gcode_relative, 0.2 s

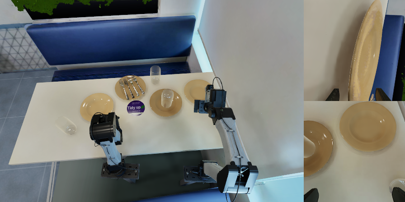R 336 -226 210, 62 1 -78, 1 -100 -1, 92. L 313 379 29, 65 64 -40, 30 27 92, 45. Camera -117 46 1003, 51 2 -86, 4 -100 0

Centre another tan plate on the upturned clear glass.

T1 G91 G1 X0.0 Y0.0 Z0.0 A0.0 B0.0 C0.0 S92.1
T2 G91 G1 X5.5 Y5.4 Z0.2 A-0.3 B0.0 C-0.1 S42.0
